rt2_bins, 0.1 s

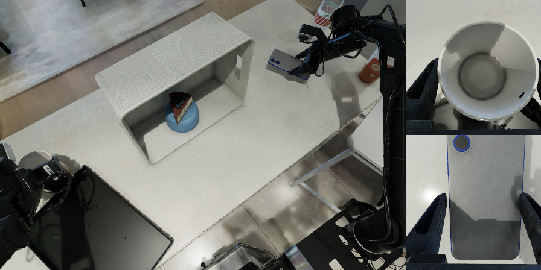R 503 -522 61, 48 33 -81, 52 -86 -4, 71. L 551 301 134, 74 2 -67, 1 -100 -2, 89. Camera 193 34 724, 34 -21 -92, -52 -85 0

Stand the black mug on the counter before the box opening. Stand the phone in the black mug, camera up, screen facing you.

0 125 132 131 129 127 132 108 120 122 128 128 128 122 66
